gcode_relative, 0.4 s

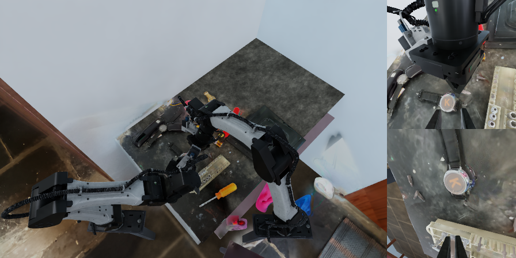R 256 19 89, -28 31 -91, 54 -73 -42, 5. L 202 40 156, 82 -26 -50, -42 -87 -25, 20. Camera -107 -3 936, 49 3 -87, 3 -100 -2

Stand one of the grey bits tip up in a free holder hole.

T1 G91 G1 X-5.6 Y8.8 Z13.4 A-9.0 B13.1 C-22.2 S0.0
T2 G91 G1 X0.0 Y0.0 Z0.0 A0.0 B0.0 C0.0 S19.7
